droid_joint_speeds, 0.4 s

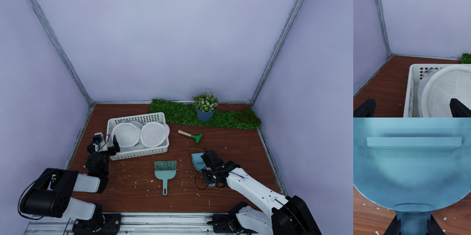R joints 32 65 33 -42 6 24, 190 -206 50, 30 5 -95, 12 -99 -2, 30. L joints -6 84 9 71 -18 1, 347 323 146, 97 22 -6, 22 -97 -3, 93. Camera -129 -53 884, 64 1 -77, 1 -100 -1

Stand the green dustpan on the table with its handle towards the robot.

[0.48, 0.22, 0.05, 0.05, 0.15, 0.50, 0.79, 0.00, 0.00, 0.00, 0.00, 0.00, 0.00, 0.00]
